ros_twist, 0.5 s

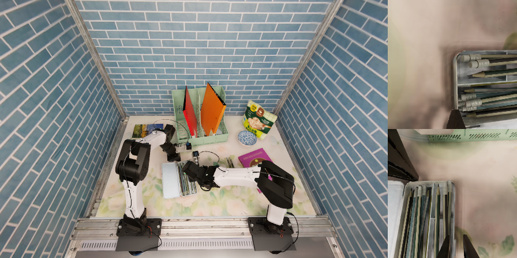R 260 44 67, 61 18 -77, 22 -97 -6, 15. L 339 137 38, -8 -40 -91, -97 -17 16, 0. Camera -123 64 885, 64 -2 -77, -1 -100 1

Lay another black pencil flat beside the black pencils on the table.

right_twist: {linear: {x: -0.005, y: 0.021, z: -0.017}, angular: {x: 0.00, y: 0.00, z: 0.01}}
right_gripper: {position: 0.014}
left_twist: {linear: {x: 0.000, y: 0.000, z: 0.000}, angular: {x: 0.00, y: 0.00, z: 0.01}}
left_gripper: {position: 0.000}
